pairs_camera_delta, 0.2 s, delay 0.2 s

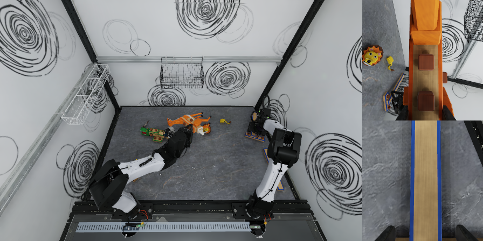R 514 71 1047, 16 24 96, 93 27 -23, 63. L 51 43 806, 42 -55 72, -2 -80 -60, 32. Camera 886, 1 -64 -77

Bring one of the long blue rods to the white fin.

R: position x=-2 y=+6 z=+3 rotation rx=-1.0 ry=-0.4 rz=+0.7 grip=+1 | L: position x=+0 y=+0 z=+0 grip=-13
